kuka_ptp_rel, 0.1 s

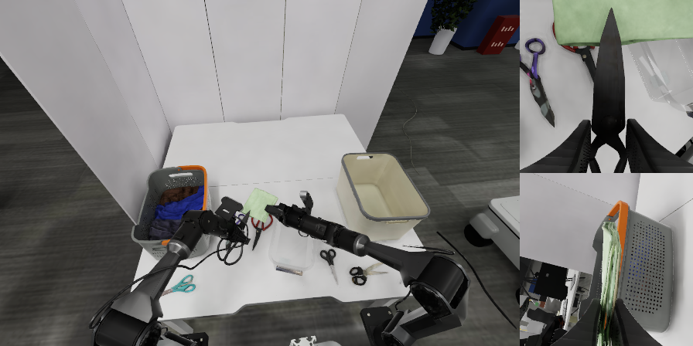R joints 37 91 -53 -39 -27 104, 350 21 284, 59 78 -20, 13 -33 -94, 7. L joints -23 80 -65 -17 54 23, 301 137 237, 33 -36 -87, -63 -77 9, 26. Camera -94 70 936, 69 -3 -73, -7 -100 -3

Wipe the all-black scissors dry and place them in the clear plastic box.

R: PTP_REL {A1 -2.38, A2 1.02, A3 -0.15, A4 -2.87, A5 -1.97, A6 1.97}
R: GRIP(0.0)
L: PTP_REL {A1 0.00, A2 0.00, A3 -0.07, A4 0.00, A5 0.01, A6 0.00}
L: GRIP(0.0)
